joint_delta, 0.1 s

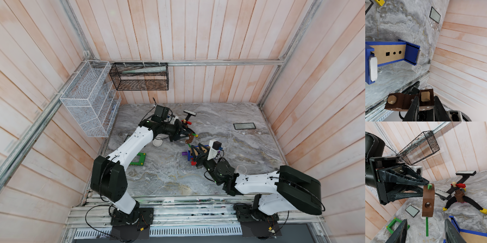R joints 60 82 24 62 30 27, 263 -17 213, 87 50 5, 46 -75 -48, 47. L joints -24 93 79 -34 46 -62, 329 22 231, 12 -85 -52, 26 -48 84, 20. Camera -117 59 880, 63 -1 -78, -2 -100 0

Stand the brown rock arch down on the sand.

R498498505503502500499 L500496506521505504485
